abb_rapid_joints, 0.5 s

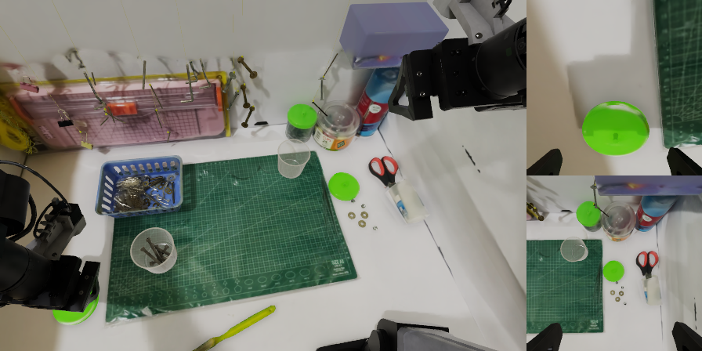R joints -14 77 99 -83 -5 -13, 280 -280 310, 48 -2 -88, 0 -100 2, 92. L joints 6 72 41 -58 0 18, 178 253 50, 0 1 -100, -21 -98 -1, 87. Camera 50 -14 558, 50 -14 -85, -16 -98 6
T_ROB_R: MoveAbsJ [-13.8,77.1,99.4,-83.5,-5.2,-12.6], vmax, fine, tool0;
T_ROB_R: g_MoveTo 92.0;
T_ROB_L: MoveAbsJ [5.7,72.3,40.9,-58.0,0.2,18.1], vmax, fine, tool0;
T_ROB_L: g_MoveTo 87.4;

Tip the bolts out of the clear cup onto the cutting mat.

T_ROB_L: MoveAbsJ [-7.8,81.9,53.5,-70.3,-4.5,26.5], vmax, fine, tool0;
T_ROB_L: g_MoveTo 87.9;
